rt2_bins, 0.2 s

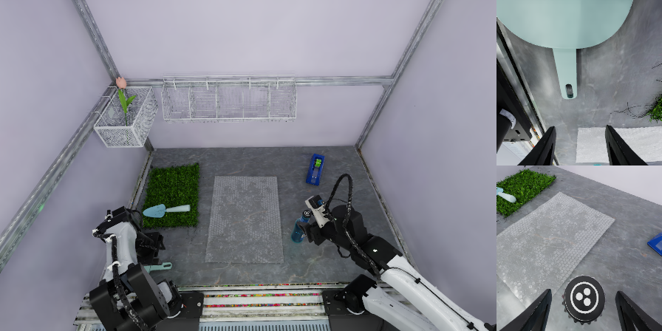R 226 -155 181, 67 47 -58, 57 -82 0, 69. L 140 360 89, 2 -20 -98, 100 1 1, 49. Camera -120 53 894, 64 -1 -77, -2 -100 0

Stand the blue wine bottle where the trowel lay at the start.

0 128 128 128 128 128 128 65 129 128 137 128 128 128 120
